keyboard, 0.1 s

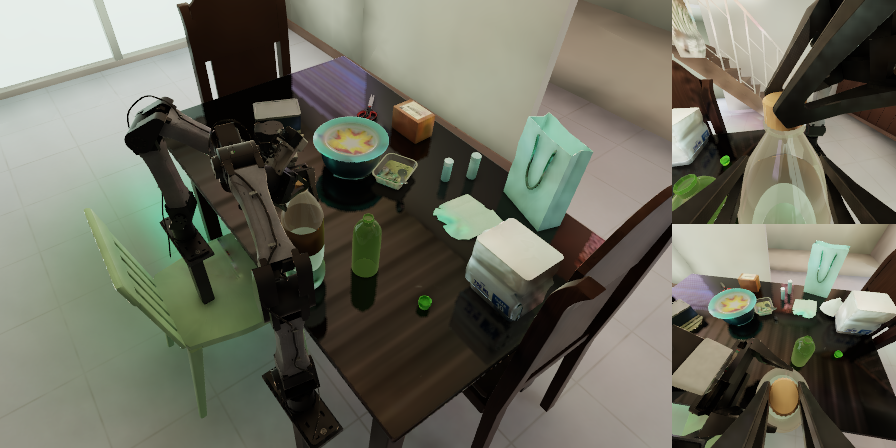R -81 678 779, 62 54 56, 68 -3 -73, 29. L -83 746 789, 41 1 -91, -91 -1 -41, 74. Camera 1038, 0 72 69, 100 0 0

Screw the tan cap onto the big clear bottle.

R> a3 f1 k1 q1 x14 L> d1 f1 w1 q1 j2 z13
